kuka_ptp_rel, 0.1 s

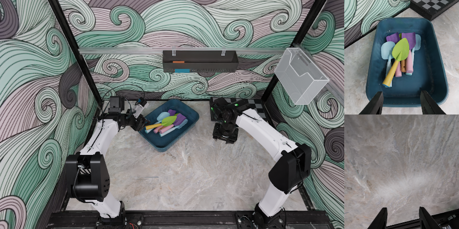R joints 28 103 97 -82 4 46, 305 -163 180, 9 -3 -100, -35 -94 0, 46. L joints 0 93 75 -33 33 33, 421 209 198, 52 -55 -65, -72 -70 1, 53. Camera -127 75 884, 65 -1 -76, -1 -100 0

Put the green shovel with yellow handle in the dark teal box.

R: GRIP(45.8)
L: GRIP(53.9)
